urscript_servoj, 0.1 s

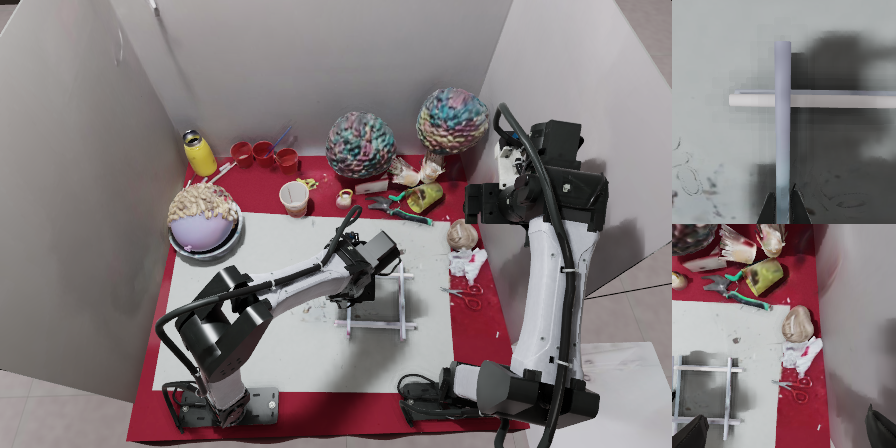R joints -14 78 100 -84 -5 -11, 281 -279 307, 48 -1 -88, -2 -100 0, 92. L joints -53 102 67 -48 -8 -48, 226 -26 45, 19 -2 -98, -6 -100 1, 7. Camera -96 5 931, 49 -1 -87, -3 -100 -1
servoj([-0.2454, 1.3689, 1.7393, -1.4596, -0.0941, -0.1844]) # right
rq_move(1) # right
servoj([-0.9252, 1.7807, 1.1721, -0.8371, -0.1398, -0.8430]) # left
rq_move(236) # left

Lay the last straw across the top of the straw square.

rq_move(0) # right
servoj([-0.9313, 1.7931, 1.1580, -0.8145, -0.1471, -0.8420]) # left
rq_move(251) # left
